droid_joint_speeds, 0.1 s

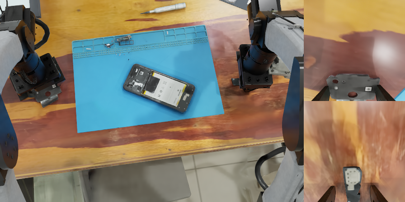R joints -8 113 73 -50 -1 90, 344 -274 12, 0 1 -100, -99 13 0, 49. L joints -1 123 87 -55 0 -21, 395 223 10, -1 0 -100, 35 -94 0, 65. Camera 15 -6 838, 35 -3 -94, -14 -99 -2

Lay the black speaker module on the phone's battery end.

[0.00, 0.04, 0.00, 0.00, 0.00, 0.00, 0.48, 0.00, -0.15, 0.02, -0.02, 0.00, -0.02, 0.41]
